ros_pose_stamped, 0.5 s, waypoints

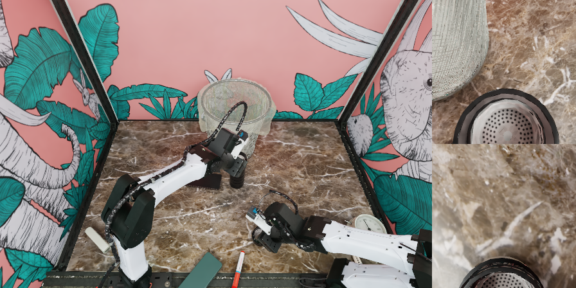R 157 -90 51, 30 41 -86, 81 -59 0, 50. L 377 -5 169, 51 -42 -75, -63 -77 0, 68. Camera -141 64 890, 64 0 -77, 1 -100 0
right_pose: {position: {x: 0.1570, y: -0.0897, z: 0.0510}, orientation: {x: -0.859, y: -0.439, z: -0.235, w: 0.118}}
right_gripper: {position: 0.0501}
left_pose: {position: {x: 0.3773, y: -0.0053, z: 0.1689}, orientation: {x: 0.881, y: -0.315, z: 0.333, w: 0.119}}
left_gripper: {position: 0.0678}

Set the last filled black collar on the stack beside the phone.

right_pose: {position: {x: 0.2470, y: -0.0792, z: 0.2010}, orientation: {x: -0.868, y: -0.337, z: -0.342, w: 0.128}}
right_gripper: {position: 0.0075}
left_pose: {position: {x: 0.3316, y: 0.1045, z: 0.2139}, orientation: {x: 0.904, y: -0.197, z: 0.369, w: 0.083}}
left_gripper: {position: 0.0682}
